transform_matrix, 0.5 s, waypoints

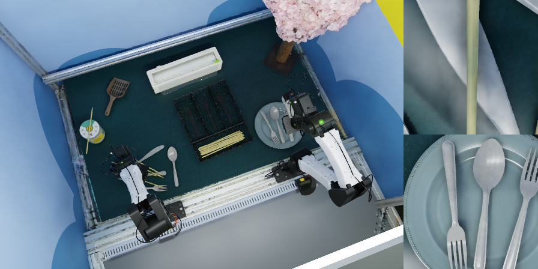R 164 -293 189, 39 0 -92, 0 -100 0, 22. L 169 339 31, -2 -1 -100, 80 -60 -1, 15. Camera -124 168 1364, 28 -10 -95, -33 -94 0
right matrix: 0.922 -0.001 0.387 0.164 0.001 -1.000 -0.004 -0.293 0.387 0.004 -0.922 0.189; gripper: 0.022
left matrix: 0.604 0.796 -0.022 0.169 0.796 -0.605 -0.007 0.339 -0.019 -0.013 -1.000 0.031; gripper: 0.015

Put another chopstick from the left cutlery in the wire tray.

right matrix: 0.922 -0.002 0.386 0.164 -0.001 -1.000 -0.004 -0.293 0.386 0.003 -0.922 0.189; gripper: 0.023
left matrix: 0.605 0.796 -0.012 0.171 0.796 -0.605 -0.011 0.339 -0.016 -0.003 -1.000 0.012
